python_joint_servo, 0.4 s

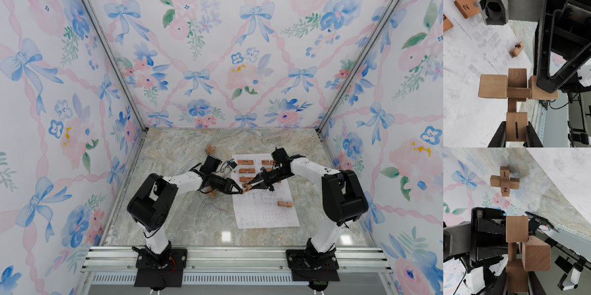R joints 16 103 65 -47 -68 56, 267 -66 131, -23 90 -36, -69 -41 -59, 18. L joints -32 101 54 -5 58 -17, 252 -17 106, -17 -89 -42, -49 -29 82, 18. Camera -123 67 879, 63 0 -78, 0 -100 1
right.servo_j([0.282, 1.800, 1.135, -0.813, -1.195, 0.973])
right.gripper.move(0.018)
left.servo_j([-0.550, 1.758, 0.945, -0.084, 1.012, -0.299])
left.gripper.move(0.018)

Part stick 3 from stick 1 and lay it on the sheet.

right.servo_j([0.287, 1.839, 1.200, -0.844, -1.200, 0.986])
right.gripper.move(0.004)
left.servo_j([-0.551, 1.758, 0.944, -0.088, 1.003, -0.299])
left.gripper.move(0.004)
